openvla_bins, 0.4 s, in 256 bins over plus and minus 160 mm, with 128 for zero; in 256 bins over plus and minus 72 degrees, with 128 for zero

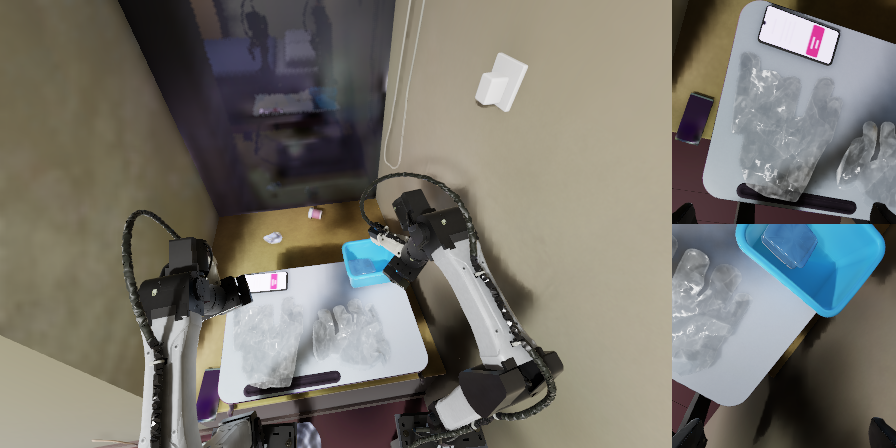R 169 104 687, -2 40 92, 64 -70 32, 90. L -250 179 638, -2 31 95, 92 -37 14, 92. Camera 877, 0 -67 -75

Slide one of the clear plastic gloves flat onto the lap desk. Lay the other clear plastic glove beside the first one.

197 132 110 141 146 187 255 124 106 125 134 132 143 255
